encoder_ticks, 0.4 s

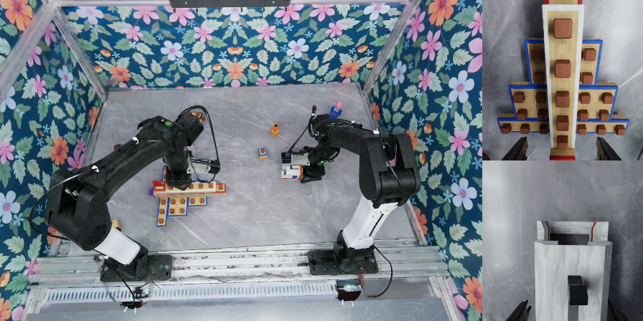R joints 5 103 60 -43 -16 -81, 305 -228 27, 0 28 -96, 100 -3 -1, 62. L joints -31 89 71 -71 0 59, 234 169 133, 0 1 -100, -100 0 0, 53. Camera -148 10 877, 51 -2 -86, -3 -100 1
2106,3216,2734,1553,1862,1122,62,1693,3056,2857,1235,2044,2715,53

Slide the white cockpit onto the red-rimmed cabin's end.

2108,3216,2733,1559,1862,1128,62,1693,3056,2857,1235,2044,2715,53
